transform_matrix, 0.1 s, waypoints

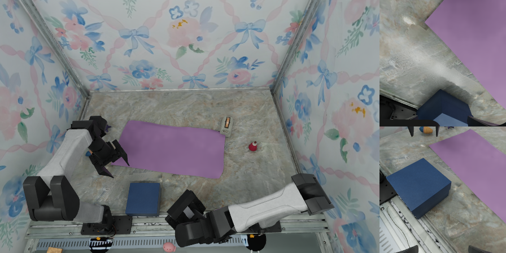R 25 -10 112, 56 57 -60, 73 -68 3, 74. L 190 250 126, -7 -18 -98, 63 -77 9, 74. Camera -132 -47 922, 56 1 -83, -1 -100 -1
right matrix: 0.390 0.730 0.561 0.025 0.453 -0.683 0.574 -0.010 0.802 0.030 -0.597 0.112; gripper: 0.074
left matrix: 0.771 0.633 -0.072 0.190 0.615 -0.769 -0.177 0.250 -0.167 0.092 -0.982 0.126; gripper: 0.074

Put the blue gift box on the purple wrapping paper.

right matrix: 0.314 0.812 0.492 0.011 0.451 -0.583 0.676 0.055 0.835 0.010 -0.549 0.072
left matrix: 0.602 0.756 -0.255 0.164 0.688 -0.654 -0.315 0.230 -0.405 0.015 -0.914 0.098
